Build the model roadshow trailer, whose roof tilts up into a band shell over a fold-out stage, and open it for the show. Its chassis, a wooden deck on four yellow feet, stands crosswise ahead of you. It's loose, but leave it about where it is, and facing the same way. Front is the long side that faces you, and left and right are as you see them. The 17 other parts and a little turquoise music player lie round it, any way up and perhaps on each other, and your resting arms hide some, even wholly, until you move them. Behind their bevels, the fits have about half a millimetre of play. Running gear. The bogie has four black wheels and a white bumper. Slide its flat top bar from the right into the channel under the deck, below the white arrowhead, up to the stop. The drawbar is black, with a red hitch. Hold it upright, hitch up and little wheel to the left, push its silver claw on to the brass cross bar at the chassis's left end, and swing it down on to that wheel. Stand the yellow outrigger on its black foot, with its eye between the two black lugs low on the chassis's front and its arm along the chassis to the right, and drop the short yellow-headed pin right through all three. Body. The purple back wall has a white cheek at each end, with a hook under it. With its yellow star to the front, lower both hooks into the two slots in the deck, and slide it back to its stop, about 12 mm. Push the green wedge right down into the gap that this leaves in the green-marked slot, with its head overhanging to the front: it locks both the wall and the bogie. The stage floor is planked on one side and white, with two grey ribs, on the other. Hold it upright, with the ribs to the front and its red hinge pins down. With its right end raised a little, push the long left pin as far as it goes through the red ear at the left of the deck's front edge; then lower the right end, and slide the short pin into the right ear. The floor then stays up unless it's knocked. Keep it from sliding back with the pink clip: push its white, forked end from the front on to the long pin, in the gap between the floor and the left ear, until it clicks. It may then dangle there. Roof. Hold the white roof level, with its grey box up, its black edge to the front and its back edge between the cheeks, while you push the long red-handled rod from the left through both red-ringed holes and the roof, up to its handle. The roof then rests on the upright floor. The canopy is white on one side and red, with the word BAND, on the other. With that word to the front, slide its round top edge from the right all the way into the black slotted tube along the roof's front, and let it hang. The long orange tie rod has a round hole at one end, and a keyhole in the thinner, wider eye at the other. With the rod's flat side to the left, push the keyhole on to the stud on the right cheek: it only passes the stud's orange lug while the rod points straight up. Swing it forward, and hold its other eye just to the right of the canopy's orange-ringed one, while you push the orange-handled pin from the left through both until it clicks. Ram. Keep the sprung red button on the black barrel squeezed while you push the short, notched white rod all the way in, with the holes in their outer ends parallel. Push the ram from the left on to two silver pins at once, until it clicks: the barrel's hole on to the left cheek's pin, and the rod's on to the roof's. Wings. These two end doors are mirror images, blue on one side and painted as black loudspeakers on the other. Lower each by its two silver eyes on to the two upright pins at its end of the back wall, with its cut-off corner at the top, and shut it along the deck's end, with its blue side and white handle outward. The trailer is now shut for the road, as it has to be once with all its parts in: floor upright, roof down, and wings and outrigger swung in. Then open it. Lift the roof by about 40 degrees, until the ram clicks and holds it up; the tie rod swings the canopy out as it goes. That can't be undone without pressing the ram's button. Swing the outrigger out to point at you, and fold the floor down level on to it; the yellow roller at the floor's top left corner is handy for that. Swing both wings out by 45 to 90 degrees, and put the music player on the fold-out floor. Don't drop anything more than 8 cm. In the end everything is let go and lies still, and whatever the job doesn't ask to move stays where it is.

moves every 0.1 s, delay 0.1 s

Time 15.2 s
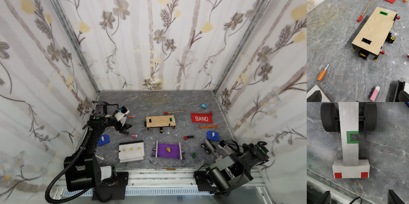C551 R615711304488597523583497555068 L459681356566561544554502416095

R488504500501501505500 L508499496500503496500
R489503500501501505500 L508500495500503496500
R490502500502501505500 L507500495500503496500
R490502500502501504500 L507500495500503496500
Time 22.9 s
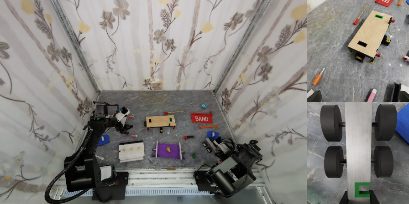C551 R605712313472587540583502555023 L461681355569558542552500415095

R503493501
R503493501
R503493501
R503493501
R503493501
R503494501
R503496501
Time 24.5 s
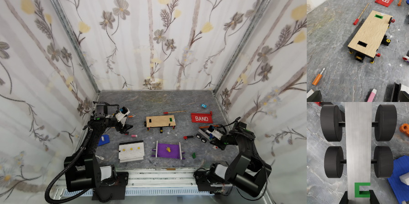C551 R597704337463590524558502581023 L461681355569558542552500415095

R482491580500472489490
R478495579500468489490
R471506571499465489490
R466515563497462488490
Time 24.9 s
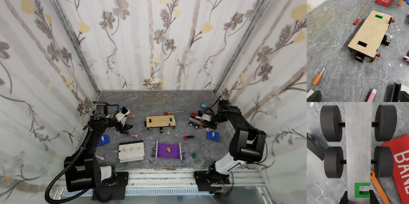C551 R588700366465593513528497596023 L461681355569558542552500415095

R464531541496466489490
R465542523496471491490
R477540501497481493490
R488533496499489495490
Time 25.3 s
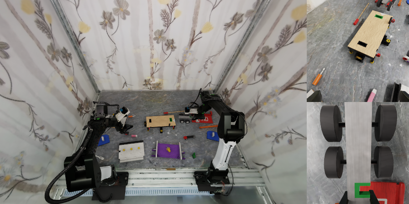C551 R574711376470595498497501600023 L461681355569558542552500415095

R496522498502494496490
R500519499502496497490
R501514500502497497490
R502511500502498498490
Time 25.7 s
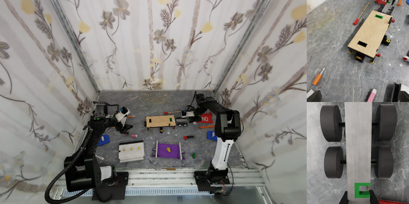C551 R572715376471596498494501600023 L461681355569558542552500415095

R502510500501498498490
R502509499501498498490
R502508499501498498490
R502508499500498498490
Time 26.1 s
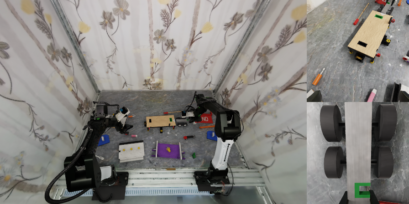C551 R572715376471596498494500600023 L461681355569558542552500415095

R502507498500498498490
R502507498500498498490
R502507498500498498490
R502507498500498498490
R502507498500498498490
R502507498500498498490
R501505499
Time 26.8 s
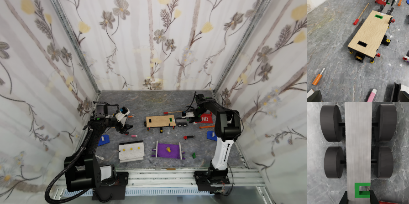C551 R573716376472596498493500600023 L461681355569558542552500415095

R500504500
R500503501
R500503500
R500503500
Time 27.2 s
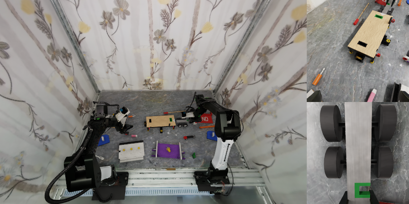C551 R573716376473596498492500600023 L461681355569558542552500415095

R500503500
R500503500
R500503500
R500503499
R500502499
R500502499
R499502499
R499502499
R499502499
R498502499
R496503499
R495503499
R495503499
R496502499
R498502499
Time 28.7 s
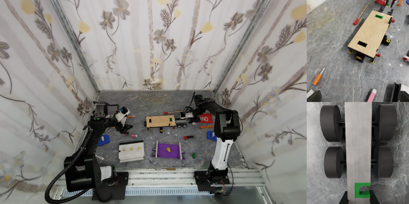C551 R571717376473596498491499600023 L461681355569558542552500415095

hold
hold
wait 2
R499501500
R498501501
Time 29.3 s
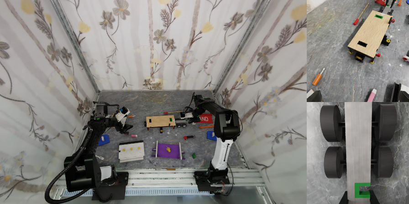C551 R571717376473596498491499600023 L461681355569558542552500415095

R498501501
R498500502
R499499502
R499498503
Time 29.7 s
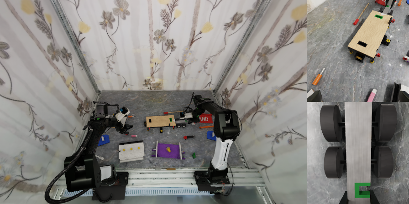C551 R570718375473596497492500600023 L461681355569558542552500415095

R499498503
R499498503
R500498503
R500498503
R500498503
R500498503
R500498503
R500498503
R500498502
R500499502
hold
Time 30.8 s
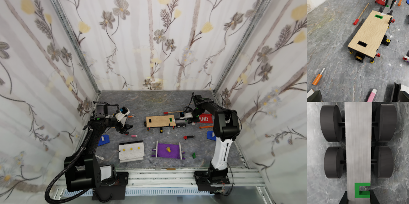C551 R570718376473596498492500600023 L461681355569558542552500415095

hold
hold
hold
hold
hold
R499498500
R499498500
R498498499
R498498499
R498498499
R498498499
R499498499
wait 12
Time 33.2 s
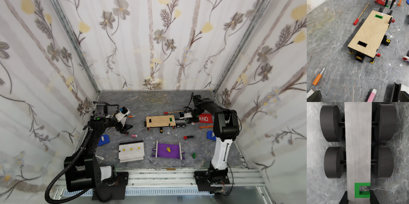C551 R570718376473596498492500600023 L461681355569558542552500415095

hold
hold
hold
hold
